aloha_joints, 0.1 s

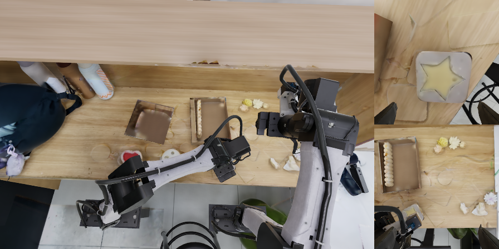R joints -13 78 98 -85 -5 -11, 274 -293 305, 43 -1 -90, -2 -100 0, 92. L joints -64 120 97 -54 -1 -2, 204 -163 80, 12 -20 -97, -88 -47 -1, 92. Camera 20 -33 852, 41 1 -91, 3 -100 1
[-1.110, 2.090, 1.685, -0.937, -0.009, -0.031, 1.00, -0.235, 1.369, 1.711, -1.484, -0.086, -0.184, 1.00]

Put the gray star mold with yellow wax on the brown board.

[-1.122, 2.137, 1.758, -0.933, 0.003, -0.001, 1.00, -0.235, 1.369, 1.711, -1.484, -0.086, -0.184, 1.00]
